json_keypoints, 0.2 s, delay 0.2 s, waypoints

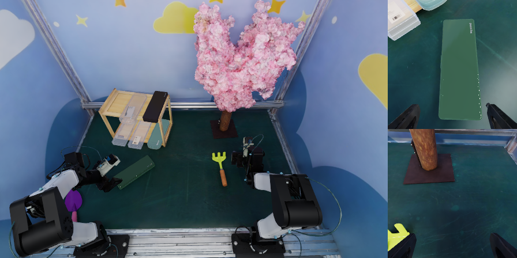R 380 -307 75, 84 -5 -54, -2 -100 5, 92. L 272 305 72, 47 -48 -74, -75 -66 -4, 83. Camera -127 -46 885, 63 -1 -77, -1 -100 1
{"right": {"points": [279.3, -301.5, 139.8, 381.8, -251.2, 72.6, 379.0, -363.0, 77.9]}, "left": {"points": [216.2, 363.1, 160.4, 233.3, 271.0, 69.4, 310.9, 339.0, 73.7]}}

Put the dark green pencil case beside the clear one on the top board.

{"right": {"points": [279.4, -301.5, 139.9, 381.9, -251.1, 72.8, 379.1, -363.0, 78.1]}, "left": {"points": [210.1, 365.3, 147.2, 222.2, 268.6, 59.9, 301.8, 335.8, 58.6]}}
